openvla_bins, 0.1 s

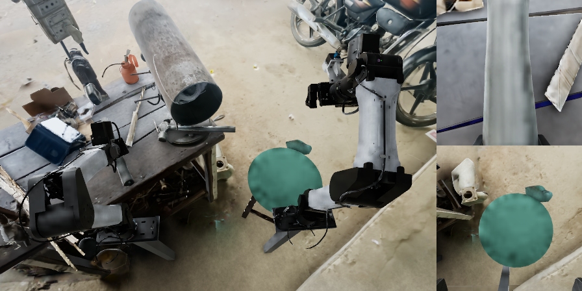R 324 -135 717, -4 9 100, 100 -4 4, 95. L -409 16 923, -29 -4 96, 88 -42 24, 37. Camera 848, -2 -52 -85

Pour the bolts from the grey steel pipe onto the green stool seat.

128 128 128 128 128 128 255 136 127 122 129 130 129 0
